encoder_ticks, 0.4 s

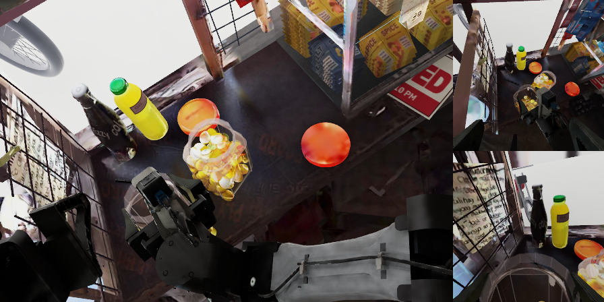R joints 68 100 51 35 39 17, 274 166 183, 87 46 -19, 44 -88 -15, 81. L joints -17 59 111 -91 -8 -14, 175 199 425, 78 -10 -62, -4 -99 11, 92. Camera 16 -8 744, 46 7 -88, -24 -95 -21
2824,3185,2623,2450,2492,2246,81,1853,2722,3314,1018,1959,1885,92

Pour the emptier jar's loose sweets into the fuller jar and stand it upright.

2736,3008,2599,2260,2275,2484,40,1853,2722,3314,1018,1959,1885,92
